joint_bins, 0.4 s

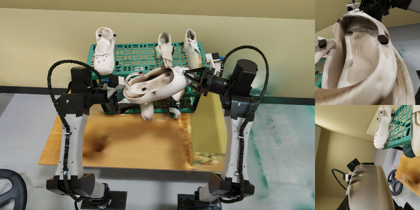R joints -6 91 116 -38 -75 61, 347 -104 527, 35 94 -5, 26 -15 -95, 45. L joints 3 87 110 -62 76 50, 305 80 468, 24 -96 -16, -96 -20 -21, 87. Camera -89 -14 998, 55 1 -83, 4 -100 2

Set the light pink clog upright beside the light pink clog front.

128 130 132 122 128 124 1 128 128 128 128 128 127 137
